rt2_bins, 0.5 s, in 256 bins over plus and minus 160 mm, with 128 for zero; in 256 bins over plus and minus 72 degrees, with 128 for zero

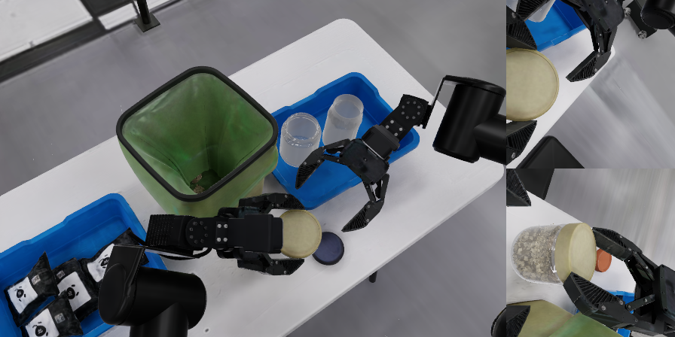R 390 -58 156, -8 81 -58, 96 22 17, 108. L 368 -6 184, -23 -75 -62, -77 53 -36, 84. Camera 168 220 953, 40 -26 -88, -55 -83 0

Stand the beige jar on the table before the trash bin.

0 127 142 121 128 128 128 1 128 128 128 128 128 128 155
